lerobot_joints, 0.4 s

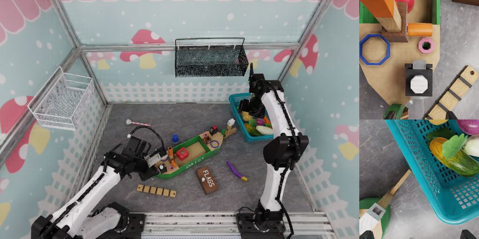R joints 2 121 132 -86 4 20, 448 -300 218, 25 -6 -97, -32 -95 -2, 74. L joints -25 59 46 -52 17 32, 194 161 145, 25 -44 -86, -87 -50 0, 42. Camera -118 47 886, 63 0 -78, 0 -100 0
{"right_j1.pos": 2.1, "right_j2.pos": 121.3, "right_j3.pos": 131.8, "right_j4.pos": -85.7, "right_j5.pos": 4.0, "right_j6.pos": 20.3, "right_grip.pos": 79, "left_j1.pos": -24.8, "left_j2.pos": 58.7, "left_j3.pos": 46.4, "left_j4.pos": -51.8, "left_j5.pos": 16.5, "left_j6.pos": 32.1, "left_grip.pos": 45}

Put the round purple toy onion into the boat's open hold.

{"right_j1.pos": -2.3, "right_j2.pos": 124.8, "right_j3.pos": 135.4, "right_j4.pos": -80.3, "right_j5.pos": 8.3, "right_j6.pos": 19.7, "right_grip.pos": 79, "left_j1.pos": -24.8, "left_j2.pos": 58.7, "left_j3.pos": 46.4, "left_j4.pos": -51.8, "left_j5.pos": 16.5, "left_j6.pos": 32.1, "left_grip.pos": 45}
